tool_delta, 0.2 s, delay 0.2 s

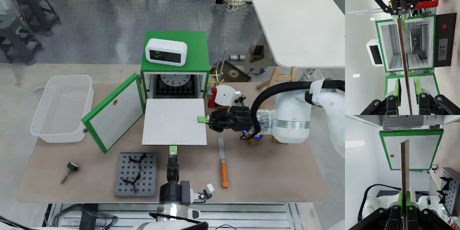R 95 653 413, -100 -1 3, -1 100 0, 7. L -4 657 299, 2 0 100, 0 100 0, 28. Camera 867, -1 83 56, 100 1 0

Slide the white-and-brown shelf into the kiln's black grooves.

R500500500500500500493 L502499517500500500501
